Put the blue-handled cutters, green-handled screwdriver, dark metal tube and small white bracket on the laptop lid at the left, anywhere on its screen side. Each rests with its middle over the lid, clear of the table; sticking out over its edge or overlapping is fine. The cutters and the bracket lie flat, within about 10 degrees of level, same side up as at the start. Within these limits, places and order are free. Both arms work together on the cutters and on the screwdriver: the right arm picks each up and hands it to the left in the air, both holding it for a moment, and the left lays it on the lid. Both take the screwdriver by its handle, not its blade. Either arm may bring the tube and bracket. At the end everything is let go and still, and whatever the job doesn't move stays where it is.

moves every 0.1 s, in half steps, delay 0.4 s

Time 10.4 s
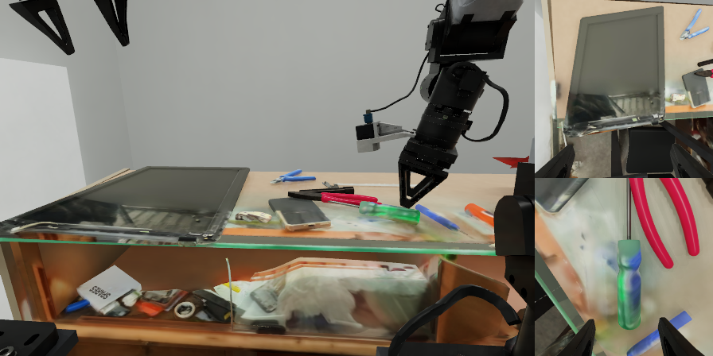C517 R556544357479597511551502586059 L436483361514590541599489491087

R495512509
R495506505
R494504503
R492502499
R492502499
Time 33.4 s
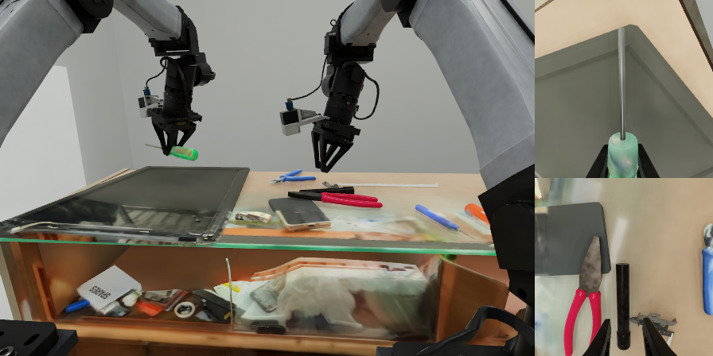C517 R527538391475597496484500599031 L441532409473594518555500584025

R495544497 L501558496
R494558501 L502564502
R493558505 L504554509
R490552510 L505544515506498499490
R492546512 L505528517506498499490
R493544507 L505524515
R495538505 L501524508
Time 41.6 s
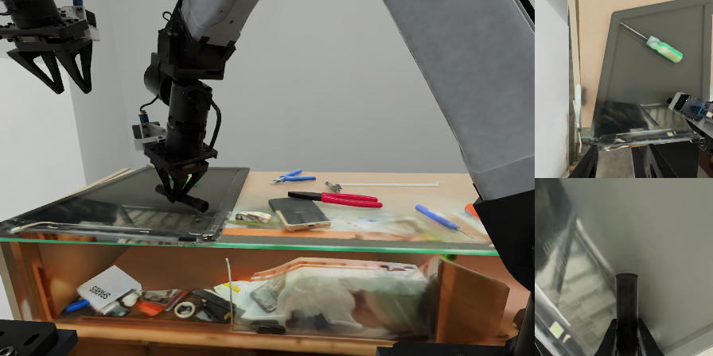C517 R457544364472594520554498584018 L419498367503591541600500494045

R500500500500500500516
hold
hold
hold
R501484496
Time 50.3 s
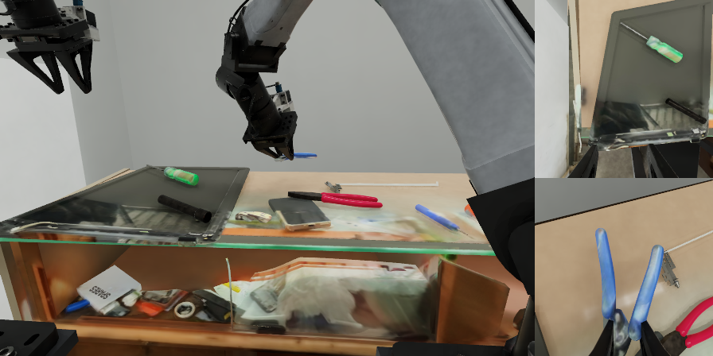C517 R508533397536578550590483461024 L419498367503591541600500494045

R460430470534394496490 L625530529464444460513
R458434469540394495490 L635536527459432454509
R457434473544398496490 L641536526455426451514
R455430475546400498490 L646534523452422448510
R457428487543418503490 L649532525452420448514
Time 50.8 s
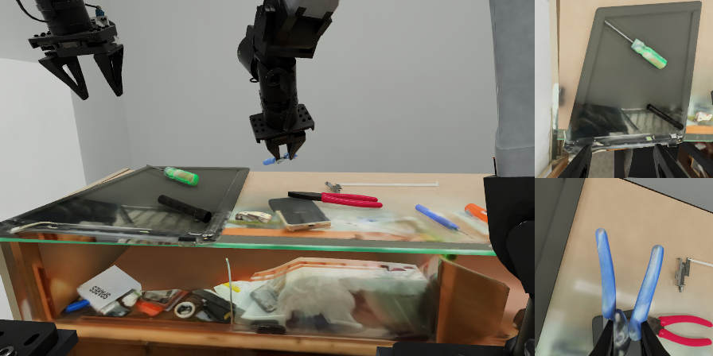C517 R507531383505583556595479521024 L431501373509593535599489503059

R460430495540434505490 L649532525450420446510
R463434507534456508490 L642530524450426448513
R469442510528472509490 L636526525455430451508
R474444513524484510490 L607516520462444460507
R480446514520490511490 L584508514472456468500
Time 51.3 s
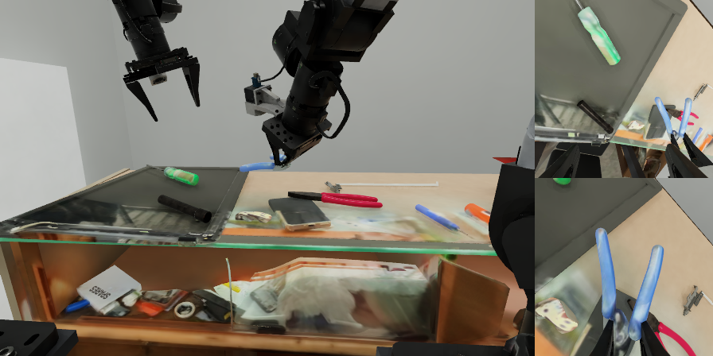C517 R505530373477578559569471566024 L460509382526595518583468545081

R482446515520494511490 L548500508480470479500
R484446515518496511490 L525498504488482488500
R486452515516498511490 L512498498491490494500
R490468510512498508490 L509502494493496497500
R493486507505500503490 L507504493493498497500
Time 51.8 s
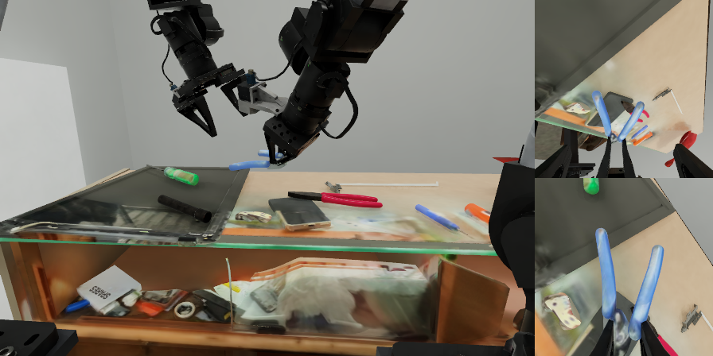C517 R503529372468575558559467574024 L481514387544589509554465577093

R498498502 L507504493
L505504493
L503504493
L501502496
L499500496
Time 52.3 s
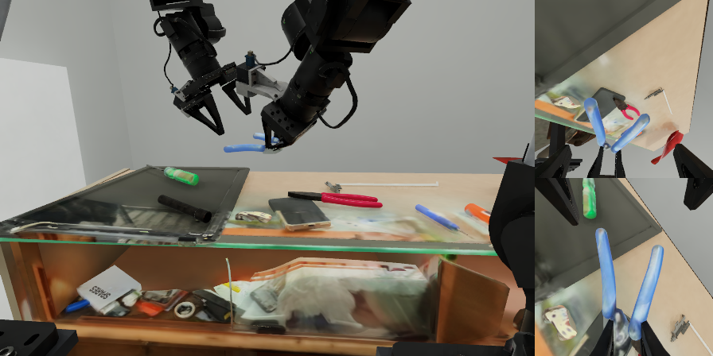C517 R501522374464568564559464572024 L483513387547588510547465581093

hold
L497502496
hold
hold
hold
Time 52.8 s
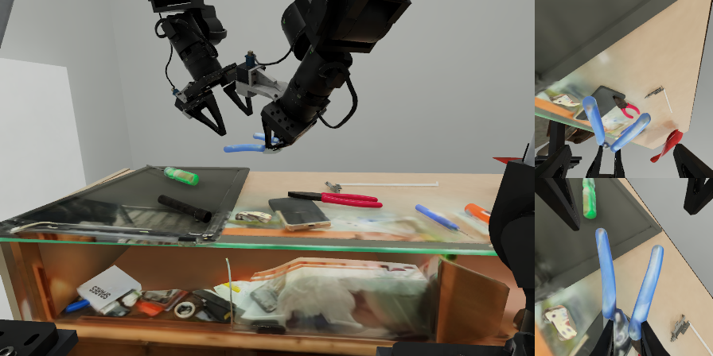C517 R501522374464568564559464572024 L484514387548587509547466581093

hold
hold
hold
hold
hold
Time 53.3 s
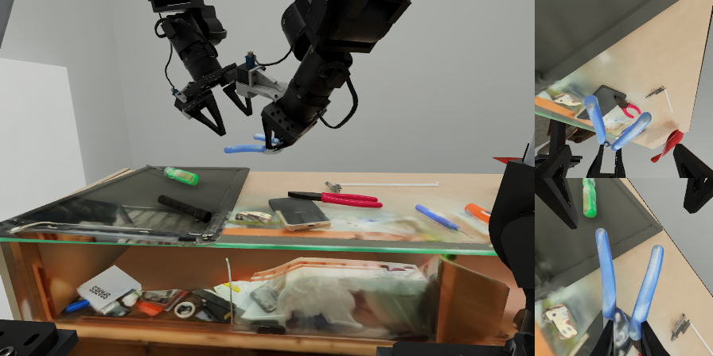C517 R501523374464569563559464572024 L484514387548587508547467582093

hold
L506512501502504498500
L514522502501508496500
L521534502501508496500
L527540505502508498500
L527540505502506498500
L528536507
L519526507
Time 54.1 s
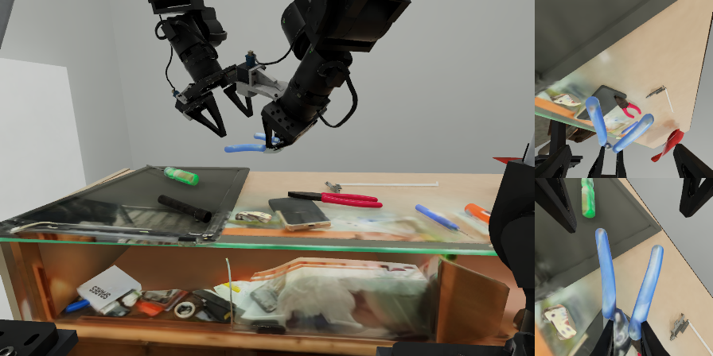C517 R501522374465569564560464572024 L485515387549587507548467581093

L516518507
L509512506
L507508505
L504510501
L504508501
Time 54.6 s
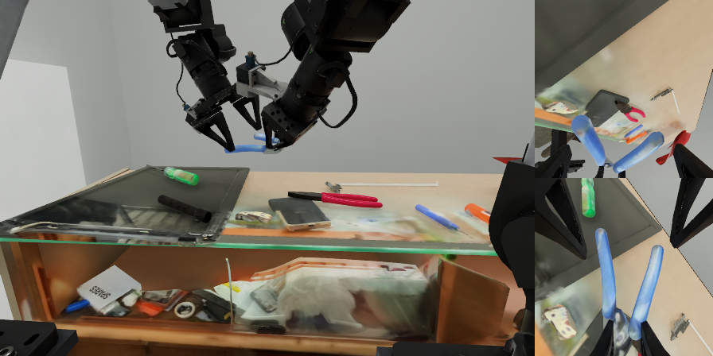C517 R501522374465569563560464572024 L488521387549587505550467580093

L504508499500498500491
L504508499500498500491
L502506500500500500494
hold
hold
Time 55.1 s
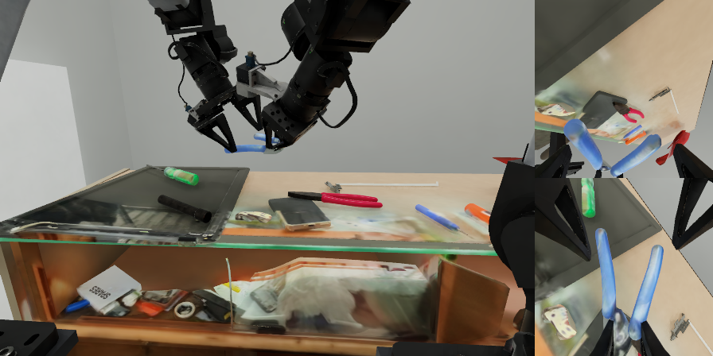C517 R501522374465569563560464572024 L489522388550587506550465579092

hold
L500500502502500500460
L500500502500500500460
L498500498500500500460
L497500496498500500460
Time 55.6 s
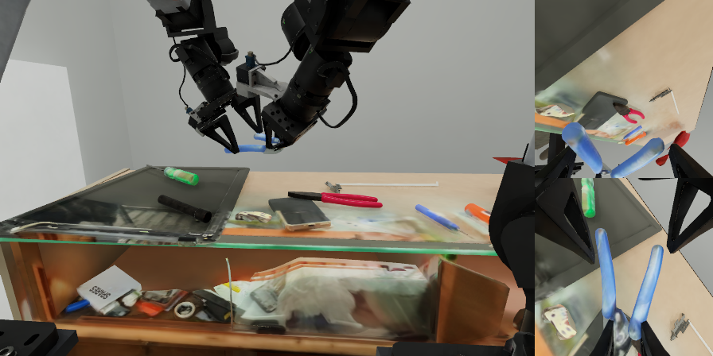C517 R501522374465569563560464572024 L489522387550587506550465579085

L497502496498500500460
L499500496
L499502496
L497502496
L497502496
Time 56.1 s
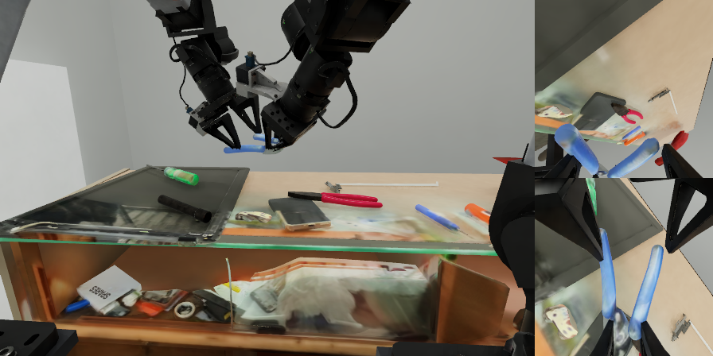C517 R501523374464569563559465572024 L490522388550586507550465579072

L499502496
L500500498
L500500498500500500515
L500500500500500500515
L500500500500500500513
hold
L501498504
L501498504
L503500504
L507504503
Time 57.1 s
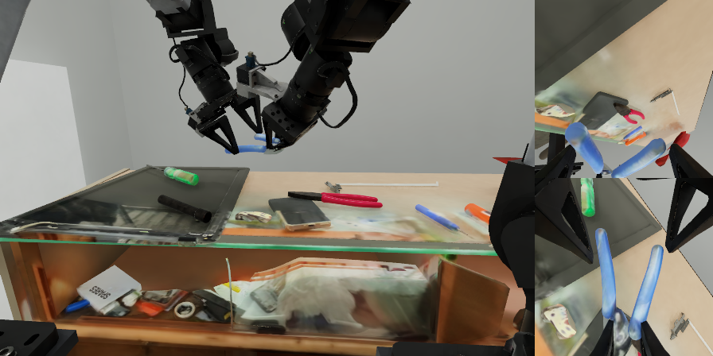C517 R501523374465569563560464572024 L489523387549587506550466580085

L507508505
L509512505
L509510505
L509508503
L507506503502500500460
L507506503502500500460
L504506497500500500460
L503508495498500500460
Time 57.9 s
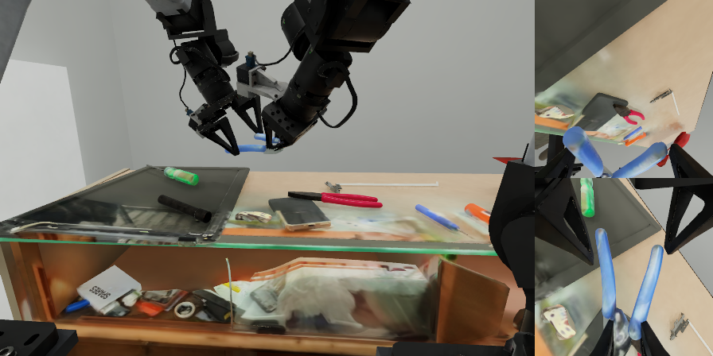C517 R501522375465569564560464572024 L490523387550587506550466580085

L503506495498500502460
R500496502 L502504498
R500496502 L502502498
R500496502 L502502498
R500496502 L502502498
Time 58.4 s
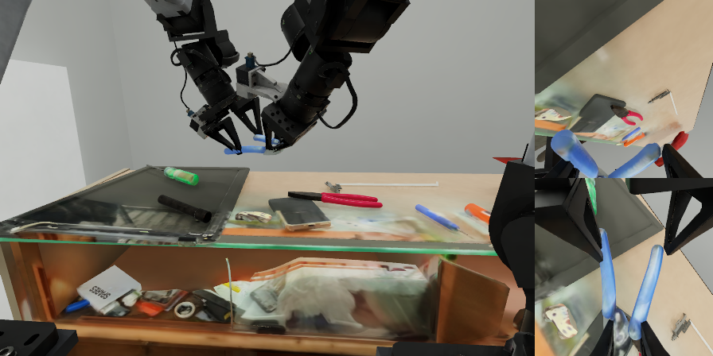C517 R501523374464569563559465572024 L490524388550586507549464579073

R500496502
R498496502
R498496502
R498494502
R501494504
R499494504
R499494504
R498494502
R498494502
R496494503
R498494502
R498494502502498502527
R498494502502498502527
R496496501502498502523
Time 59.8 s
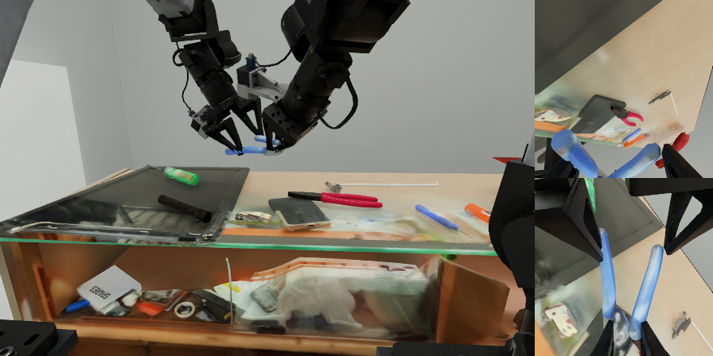C517 R501523374465570563560465572024 L491524388550587508550464579073

R500512490 L497494507
R504514489494500499500 L497494509
R504514489494500499500 L497494509
R510504478493500497500 L497494507
R514492467493500497500 L497494507
R530468440493498497500 L483494505502502500490
